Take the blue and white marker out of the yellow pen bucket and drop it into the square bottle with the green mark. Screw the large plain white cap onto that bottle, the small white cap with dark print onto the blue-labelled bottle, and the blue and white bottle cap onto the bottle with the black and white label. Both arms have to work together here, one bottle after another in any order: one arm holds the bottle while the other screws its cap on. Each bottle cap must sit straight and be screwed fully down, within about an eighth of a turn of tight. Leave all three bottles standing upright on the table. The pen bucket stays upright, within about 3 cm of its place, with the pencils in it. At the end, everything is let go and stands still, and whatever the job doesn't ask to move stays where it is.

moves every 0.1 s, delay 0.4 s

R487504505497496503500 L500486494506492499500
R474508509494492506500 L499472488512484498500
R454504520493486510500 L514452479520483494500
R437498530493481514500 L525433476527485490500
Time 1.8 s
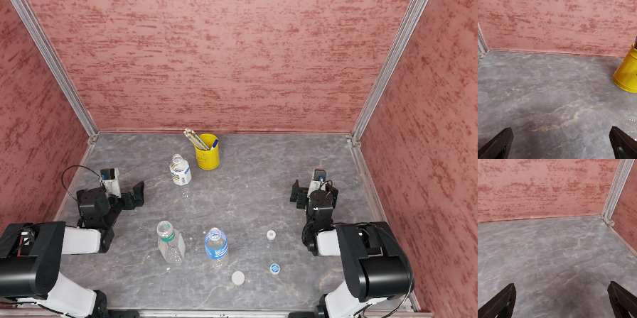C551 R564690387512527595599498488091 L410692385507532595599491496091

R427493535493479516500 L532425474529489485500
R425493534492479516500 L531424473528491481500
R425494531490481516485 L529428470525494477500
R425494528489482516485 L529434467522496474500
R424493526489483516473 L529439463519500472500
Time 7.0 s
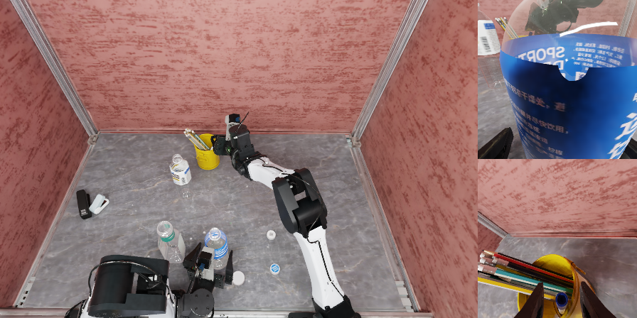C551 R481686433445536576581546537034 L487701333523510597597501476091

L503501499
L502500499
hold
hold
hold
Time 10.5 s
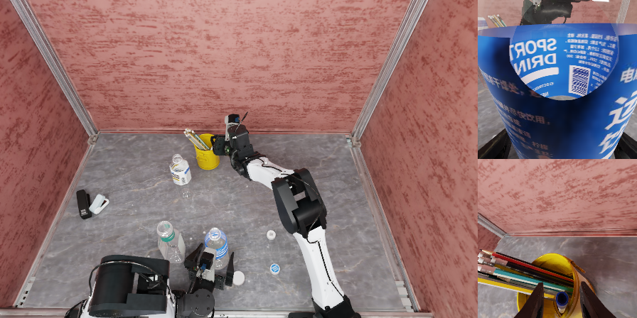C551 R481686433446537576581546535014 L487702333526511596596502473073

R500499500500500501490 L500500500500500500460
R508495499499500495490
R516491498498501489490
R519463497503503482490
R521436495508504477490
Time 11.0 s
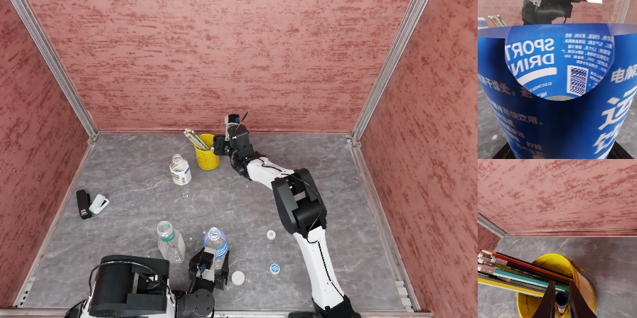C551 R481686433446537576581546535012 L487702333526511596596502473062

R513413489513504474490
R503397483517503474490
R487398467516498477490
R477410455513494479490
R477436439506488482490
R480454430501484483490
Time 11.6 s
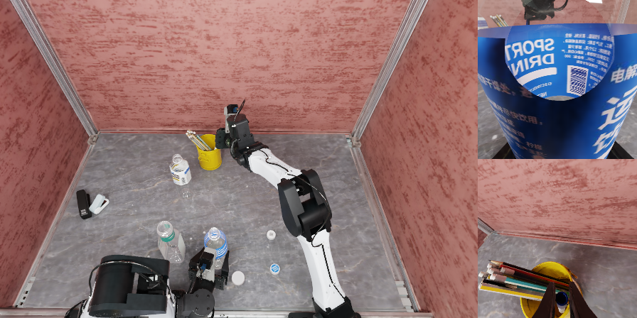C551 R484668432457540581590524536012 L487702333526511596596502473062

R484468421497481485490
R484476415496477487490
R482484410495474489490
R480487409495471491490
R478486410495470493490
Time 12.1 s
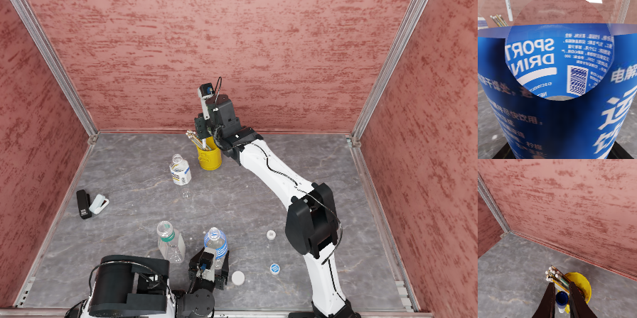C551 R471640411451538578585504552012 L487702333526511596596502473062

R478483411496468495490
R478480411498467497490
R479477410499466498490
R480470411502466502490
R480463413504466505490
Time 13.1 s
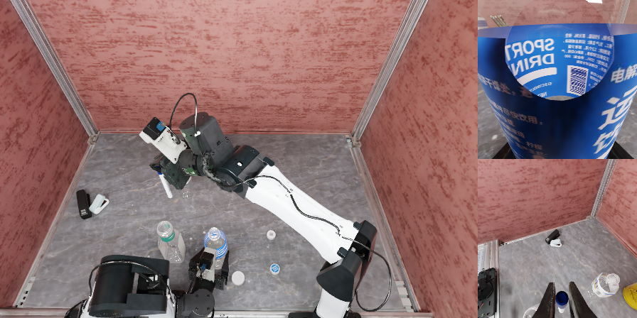C551 R450623347413542525528500596012 L487702333526511596596502473062

R503502492501497501490
R503492493502497503490
R503487493503497503490
R504488492502497503490
R504489492502497503490
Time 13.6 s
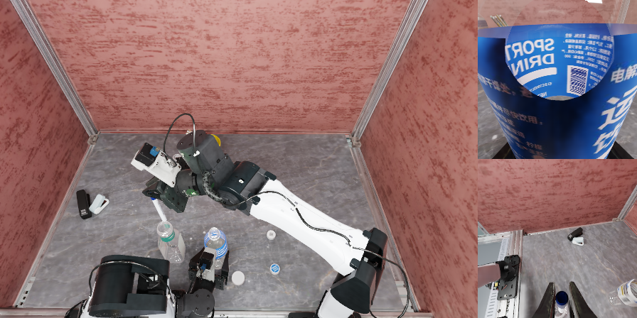C551 R451629337412545513516502599012 L487702333526511596596502473062

R504490493502498502490
R503494495
R501500498
R499504500
R499505501
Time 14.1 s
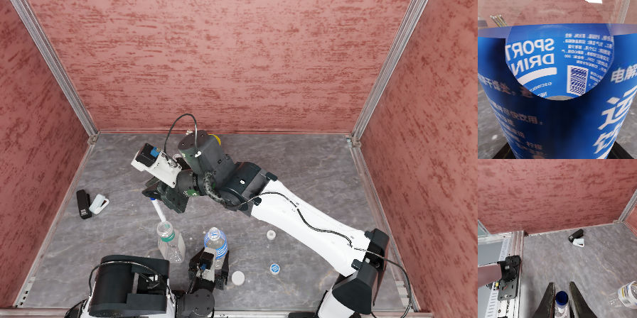C551 R451626336410542513514501599012 L487702333526511596596502473062

R499505501
R499505501
R499505501
R499505501
R499504501
R499504501
R499503501
R497503499500500500490
R494503498501500502490
R494507499
R495507501502501503490
R497507504503502505490
R498506505504502506490
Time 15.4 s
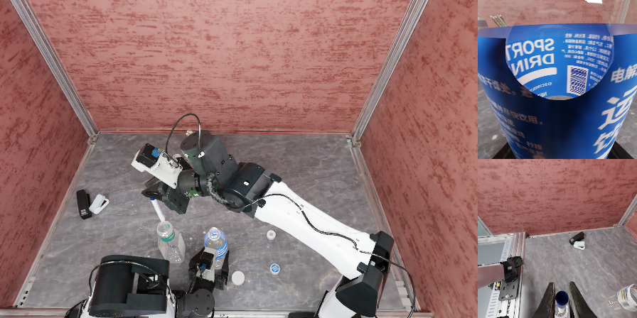C551 R451626334410541511512500599012 L487702333526511596596502473062

R499511504504501507490
R501510503504501508490
R502514503504501508490
R502517503504501508490
R502519503504501507490
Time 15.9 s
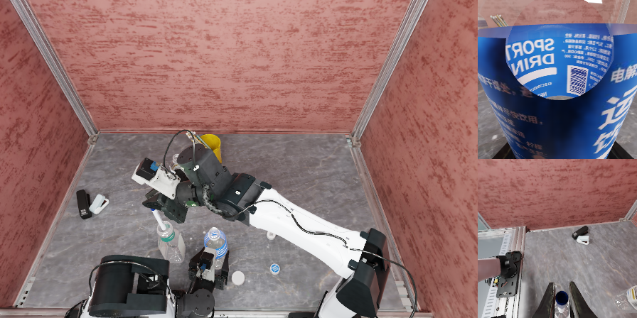C551 R449638334411544511512501599012 L487702333526511596596502473062

R502519503503501506490
R502512503502501505490
R502507504502501505490
R500497504502501505520
R500492504502501505520
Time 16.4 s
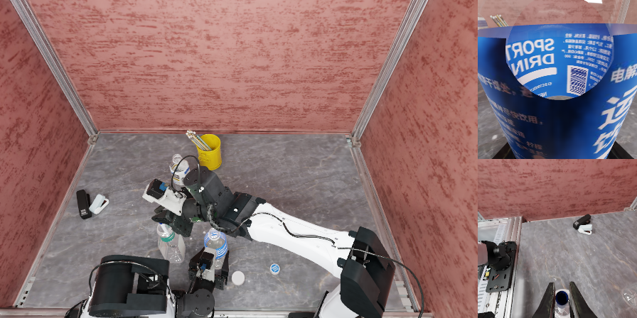C551 R451656334412545510512501599012 L487702333526511596596502473062

R499487505502501505516
R500489504502501504500
R501490504501501503500
R501492503
R518497503497503496500
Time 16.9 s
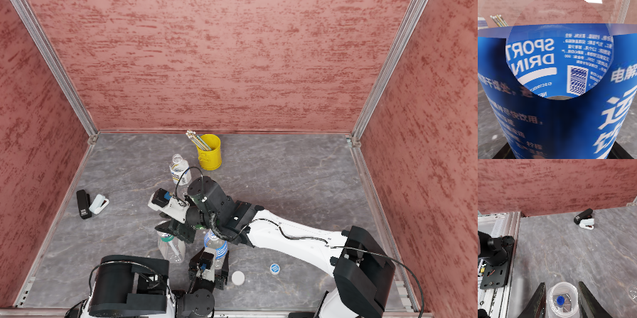C551 R451660334411544511512501599030 L487702333526511596596502473062

R534501503493505490500
R554505517490512484500
R566509529489517480500
R573519534487521477500
R575525533486522475500
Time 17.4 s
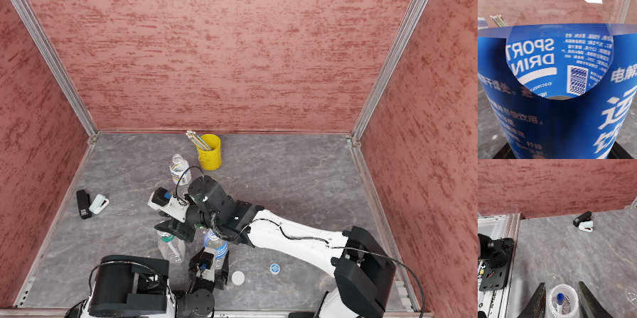C551 R454659334412545512514501599030 L487702333526511596596502473062

R578532523484522474500
R580535516484521473500
R579540507482520471507
R577543503481519470507
R575547498480517468510
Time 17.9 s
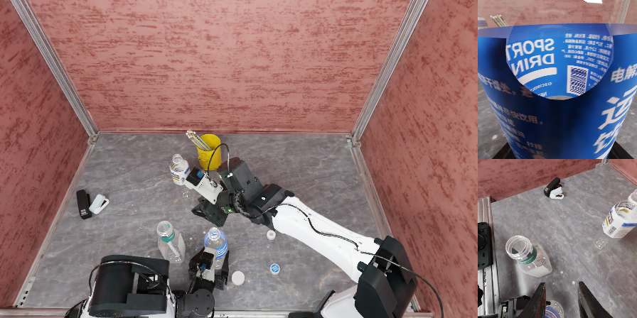C551 R479665349430566525541509591030 L487702333526511596596502473062

R574552496478517466506
R570555497477515467508
R567553499479515469505
R558553498481512473500
R550555495483509477500
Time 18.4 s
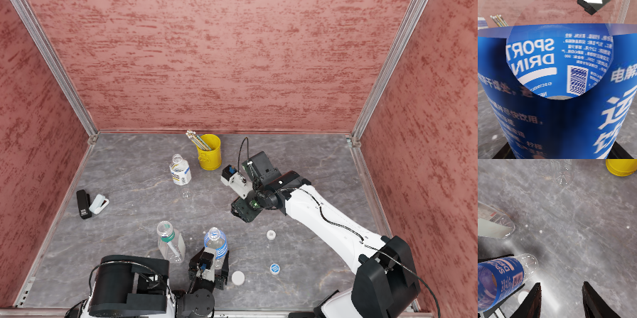C551 R507681354462590523567509574042 L487702333526511596596502473062

R536550487485505483500
R527545480487502487500
R517527483491500492500
R510514490495500495500
R507507494496500496500
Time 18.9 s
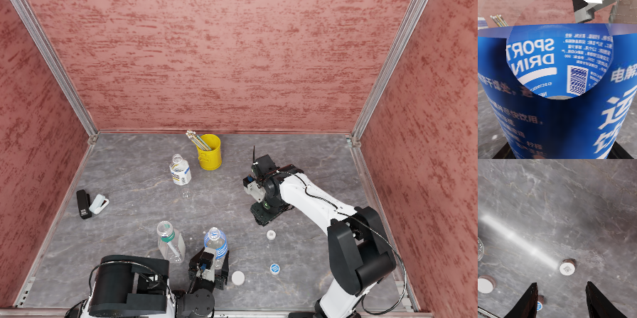C551 R526702356492600506580503561046 L487702333526511596596502473062

R507506493496500496500
R508506491495500495500
R508506490494500495500
R508506490494500496500
R507504491495500497500
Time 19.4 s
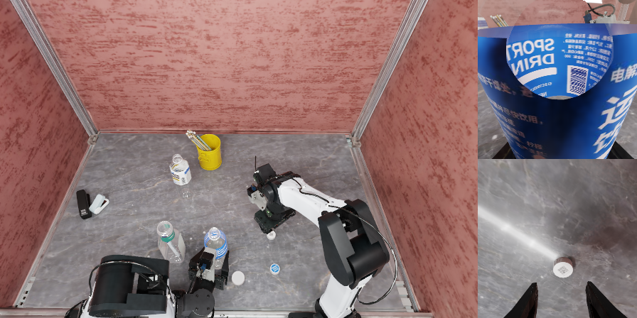C551 R528707354495600503580502560046 L487702333526511596596502473062

R504501494497500498500
R502500496
R501500498
hold
hold
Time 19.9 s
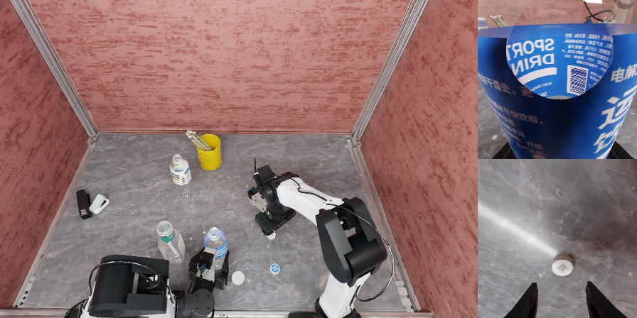C551 R529709352499600499580502560046 L487702333526511596596502473062

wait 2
R498505505502500501500
R496509510504499502500
R497517510504499502500
R498522509504500502500
R499524506502500501500
R499524505
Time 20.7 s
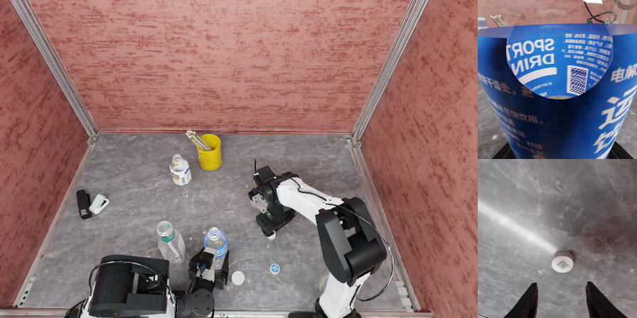C551 R530710351500600498580502560046 L487702333526511596596502473062

R499518505502500501500
R499513504
R498506506502500501460
R498504506502500501460
R498504505502500501473
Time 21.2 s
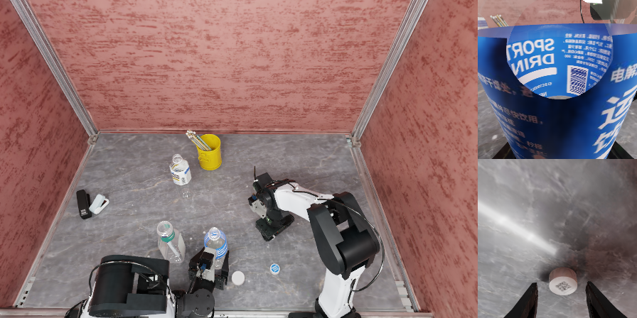C551 R531719350500600496580502560046 L487702333526511596596502473062

R498504505502500501473
R498504505502500501473
R499491496497494501490 L500500500500500501490
R500478487493487501490 L500500500500500502490
R489455489495474505490 L500496500501500503490
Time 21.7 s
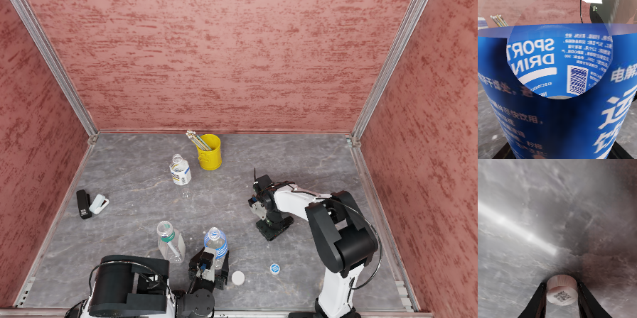C551 R531720351500600497580502560029 L487702333526511596596502473062

R478433495500464510490 L500492500501500504490
R469419498505455514490 L500485499503500506490
R465416494507448516490 L500481498504501507490
R466423484507445513490 L499484496506501511490
R470430477507444511490 L498489496507501514490
R473433473509443509490 L498495495506501515490
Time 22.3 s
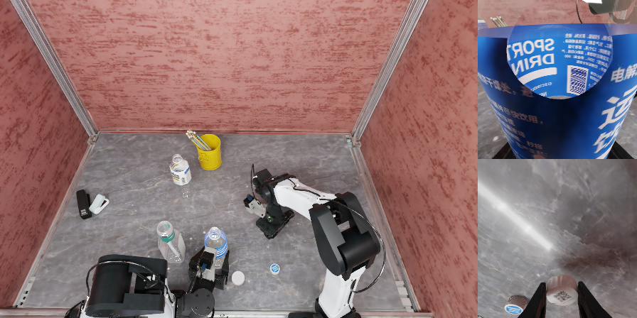C551 R527707352497600496560505580029 L488700333526511596596503473062

R474433472511443508490 L498497494506502514490
R475435470514443506490 L498499495505501512490
R476438468515443504490 L498500495504501510490
R479444465515444502490 L499502496503500508490
R482448464515444500490 L499504497503500507490
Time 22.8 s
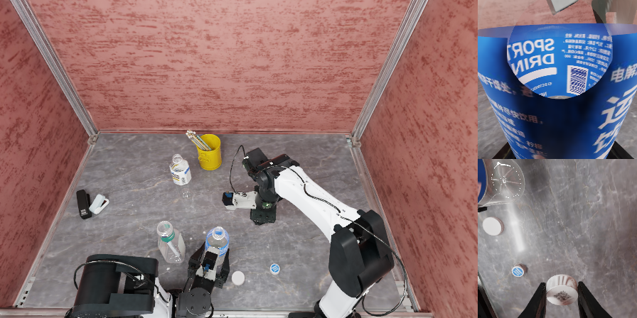C551 R515682348485599502497497600029 L487695332527508596594518472062

R485455463515445498490 L499504498502500505490
R487459462516445496490 L499505498501500504490
R489465462515448496490 L499504498
R490468463514451496490 L499504498
R494474470511461497490 L499504498
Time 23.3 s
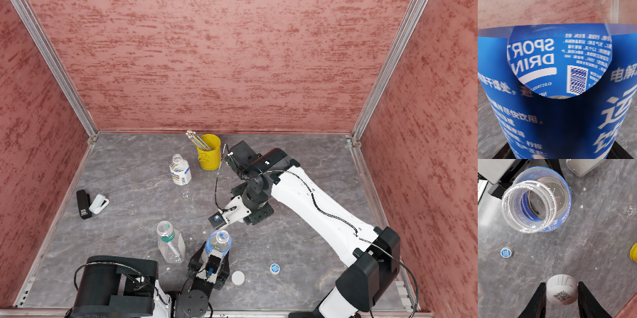C551 R504664338478597507434480572029 L487695331527507596592526472062

R496478475509469498490 L499503499
R501483484506481499490 L499502500
R504487489504489500490
R505488493502495501490
R505488494502497502490
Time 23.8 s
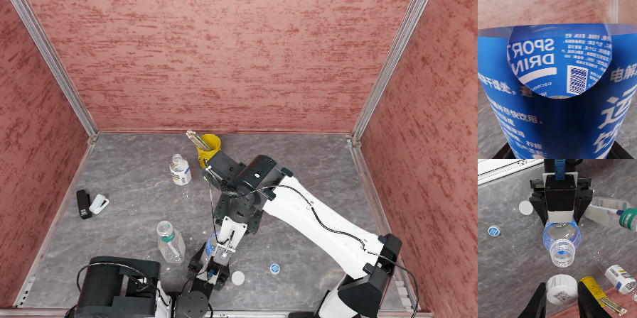C551 R497657327479597509405477522029 L487695331527507596592528472062

R505488494501498502490
R505488494
R504489494
R503491495
R501495496
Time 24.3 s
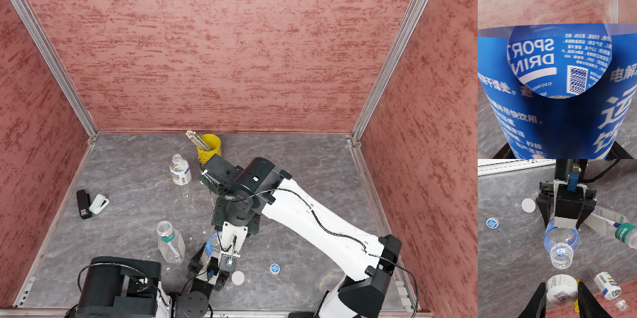C551 R497656326479597509403478513029 L487696331527507596592529472062

R500499498
hold
hold
hold
hold
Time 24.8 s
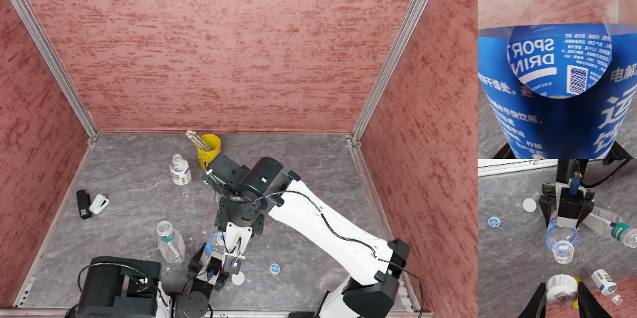C551 R499653325477597510404476512029 L487696331527507596592529472062

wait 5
R493510504501500501506
R487520507502500502500
R487525507
R489522506
R490515507503501503500
R491513506503501503500
R492513505502501503500
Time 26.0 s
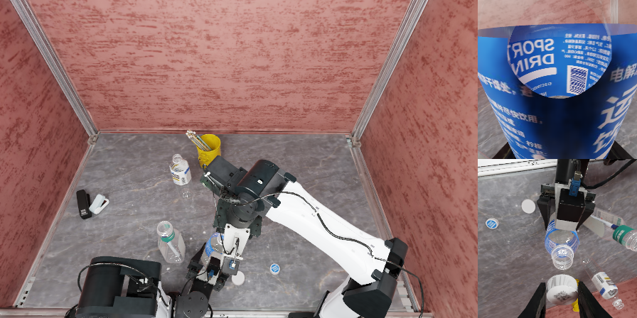C551 R497659325478597509403477511029 L487696331527507596592529472062

R493514505502502503500
R495515504500508502500
R495515503499513502500
R496512502494531504500 L502498499
R497512501490546504500 L503496500
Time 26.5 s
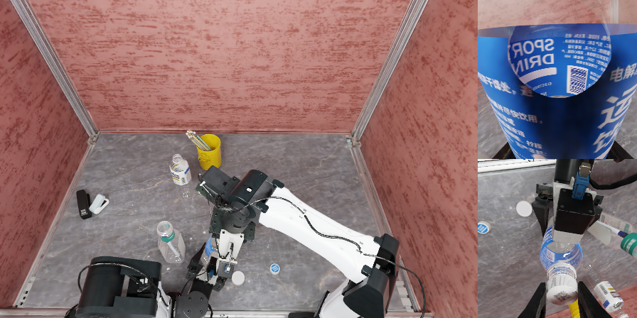C551 R494666326478597509403477510029 L487696331527507596592529472062

R497510500486558506500 L504494500500501497490
R497510500484564507500 L504494500500501496490
R497509500483568507500 L504494500500501496490
R497509500482569507500 L504493500501501496490
R497509499482570507500 L504494500501501496490
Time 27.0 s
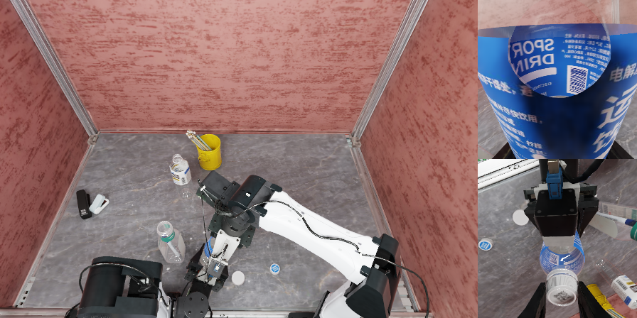C551 R494669326477597510414475544029 L486697331526508596591532473062

R497510499482570507500 L504494500501501497490
R497511499481571507500 L503495499
R497511500481572507500 L503496499
R498513499480574506500 L501497500
R499514498479578506500 L499497501
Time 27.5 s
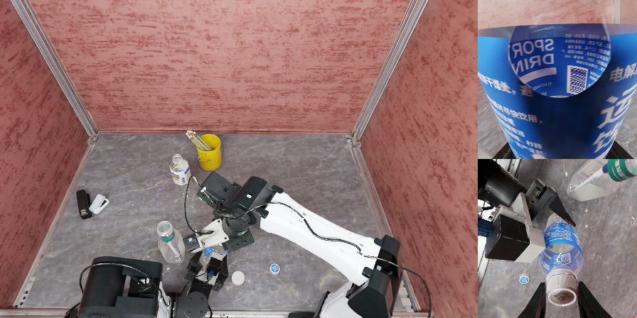C551 R494668325476597510474484595029 L486697331526508596591530473062

R496506500481573507500 L498498501500497499490
R494498502483568509500 L498498501500497499490
R494498503488550507500 L497498501500497498490
R493500504491536505500 L495499502500496499490
R493502504494524504500 L494501502500497500490
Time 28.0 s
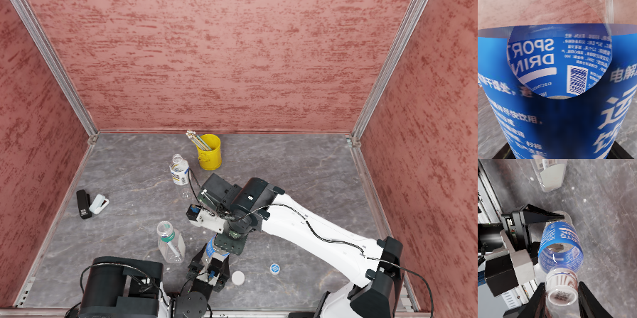C551 R495668324478597510546502589030 L488696330530508595590530469062

R494504504496516502500 L494502502
R495504504497512502500 L495503501
R495504504498509501500 L496503500
R496505504498507500500 L497503500
R497505503498506500500 L498503500
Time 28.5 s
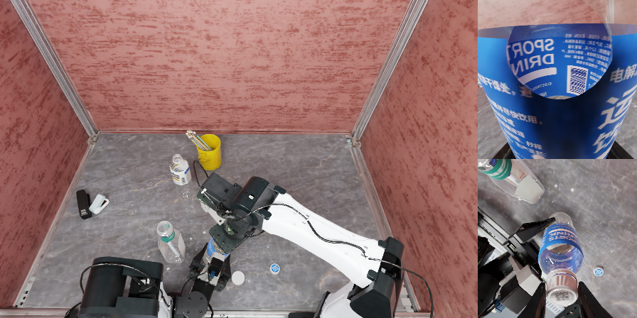C551 R495666324477597510574511566030 L488695330529506596591528471062

R498504503499504500500 L499502500
R499503502
R500502502
R500502502
R500502502 L502500499
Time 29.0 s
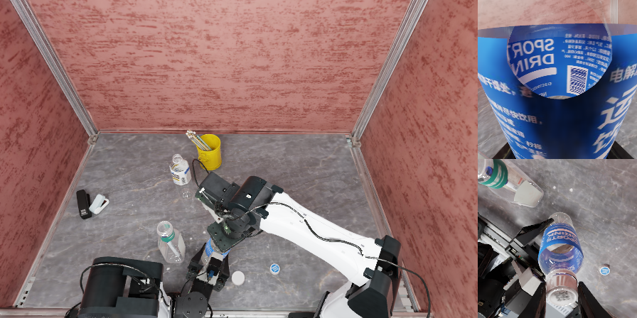C551 R493667325476597509579514560029 L487696331527507596592528472062

R500502501 L502500499
hold
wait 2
L502499500
L502499500
R499502500494523502500 L502499499
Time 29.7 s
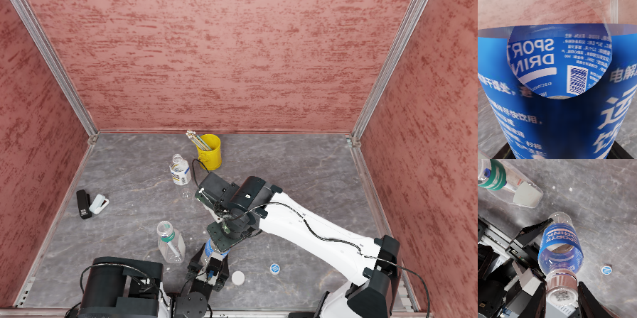C551 R493667325476597509579514559029 L487696331527507596592529472062

R498504500488547505500 L502499499
R498499500484565507500 L502499499
R498494500482574508500
R500493500487557505525 L501498501
R503493500492537502525 L501498501
R508487496496517500517
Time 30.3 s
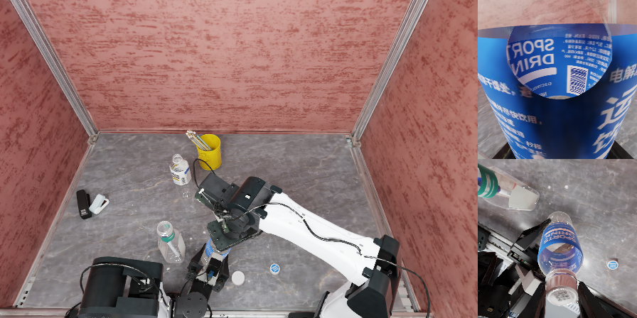C551 R493667324477597508592519535030 L487696330528507596591529471062

R513477493499505499500 L496508499499500504490
R514465503501499500500 L496511500499500506490
R514456513502496502500 L496511500499500506490
R514460522503495502500 L496509500499500505490
R516469525502493500500 L497507499499500503490
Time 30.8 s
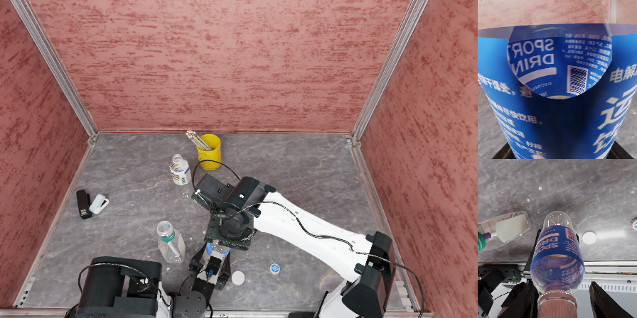C551 R493669325479598507596522483054 L488693331528505596593524472062

R527473536504496501500 L502509506497498500490
R536470549507501503500 L506511513495496498490
R553467547510507504500 L514507527494492490490
R561465537512510504500 L520502540493489484490
R554470517510507503500 L521500546494489481490
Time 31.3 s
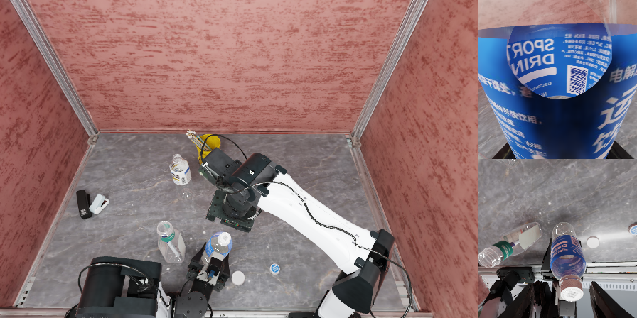C551 R495658337475596510594527478054 L487696331527507596591529472062

R545470502510504503500 L519503545495490481490
R527476493508498502500 L513510532497494487490
R513482490507494501500 L510513521498497491490
R506486491505492500500 L507516510498500495490
R504487492505492499500 L506516505499501497490
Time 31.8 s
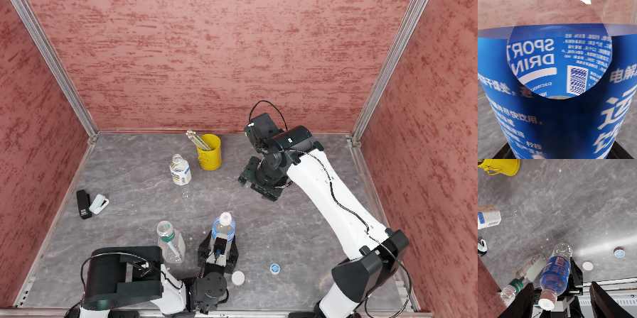C551 R516652355474594524585534458054 L492694345514509599599509485062

R504485492505493499500 L505514504
R504485492505493499500 L505513504500501498490
R505485492505494499500 L505507504
R504486493504495500500 L505502504500501497490
R503491495503497500500 L505502504
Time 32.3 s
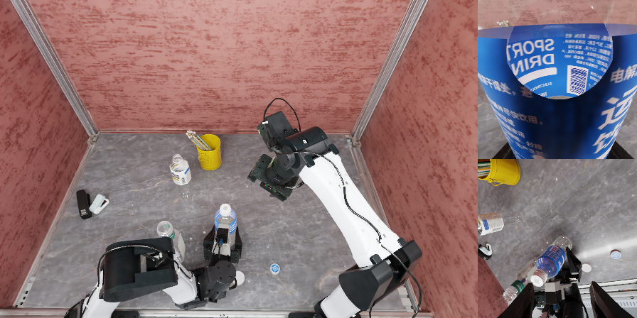C551 R518651355473593525584535459054 L493700349511511599599504489062

R502497498 L504502504
R501502500 L504502504
R500503501 L504502504
R500503501 L504502503
R500503502 L503502502
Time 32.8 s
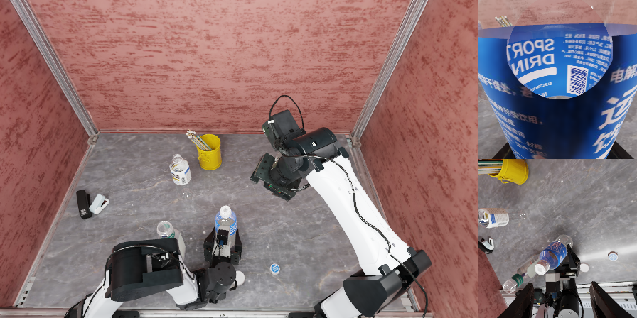C551 R519646353471592528586537466054 L494702349511511599599504489062

R500503502 L501501500
R500503502
R499503501
R499503501
R499503501
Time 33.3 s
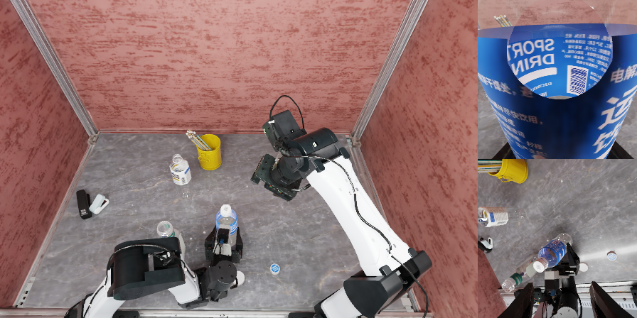C551 R519646352472592528586537466054 L494702350511510599599502489062

R497511496501491494500 L500501499500500501530
R494519490503480489500 L500501499500500501530
R491521483503475488500 L499500499500499500527
R491516480504474489500 L497498499500498499500
R495504487505482494500 L496503483500501505500
R499496493505489498500 L494507468499505510500
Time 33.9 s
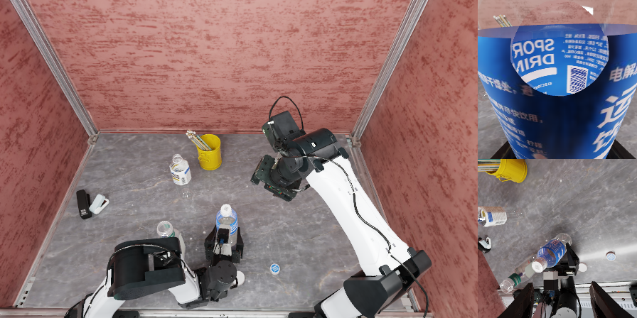C551 R518650351474593525590533470054 L495702350511510599599502488090

R501493498505495500500 L493495455499511518500
R501494499504497500500 L495478450500515521500
R501495499503498500500 L497454467501514520500
R501495498503498500500 L499447482502514521500
R500495498502498500500 L496453494501514526500
